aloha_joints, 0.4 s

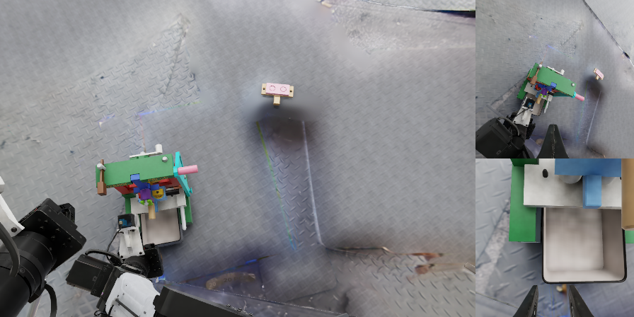R joints 54 124 70 -22 26 56, 302 126 68, 49 -8 -87, -10 -99 3, 33. L joints -1 72 88 -64 9 -26, 323 138 428, 66 -16 -73, 22 -89 39, 0. Camera 165 -64 875, 34 -10 -93, -29 -96 0
[-0.010, 1.264, 1.541, -1.109, 0.158, -0.446, 0.00, 0.943, 2.158, 1.213, -0.381, 0.460, 0.978, 0.34]

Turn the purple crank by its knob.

[-0.010, 1.264, 1.541, -1.109, 0.158, -0.446, 0.00, 1.006, 2.038, 0.983, -0.054, 0.772, 0.946, 0.35]
